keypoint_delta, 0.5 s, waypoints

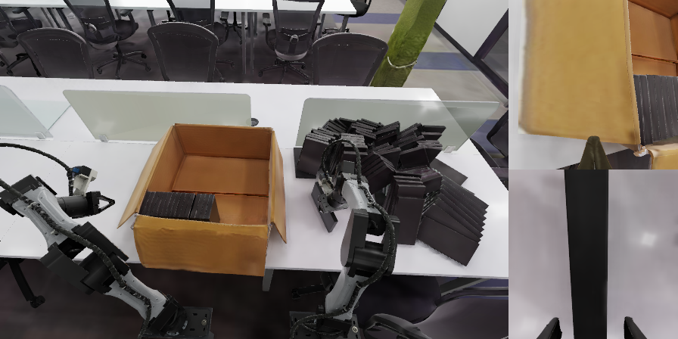R 287 818 468, -6 97 23, 97 1 22, 49. L -451 659 393, 40 73 55, 90 -43 -7, 0. Camera 890, 0 78 63, 100 -1 0

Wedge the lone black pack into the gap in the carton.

R500500500542500509460500490 L500500500
